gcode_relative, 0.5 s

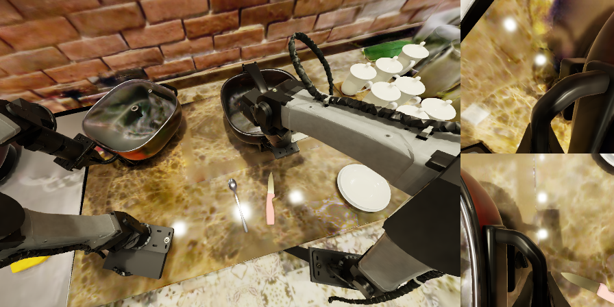R 316 -116 113, 22 -37 -90, -93 -36 -8, 14. L 205 498 106, 10 3 -99, 94 -34 8, 13. Camera 57 -1 567, 43 11 -90, 14 -99 -6

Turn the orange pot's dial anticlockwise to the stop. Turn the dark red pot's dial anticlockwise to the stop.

T1 G91 G1 X0.7 Y-1.9 Z0.4 A0.1 B-0.2 C-0.6 S34.1
T2 G91 G1 X-0.4 Y1.3 Z-0.1 A-0.1 B0.0 C0.2 S33.9
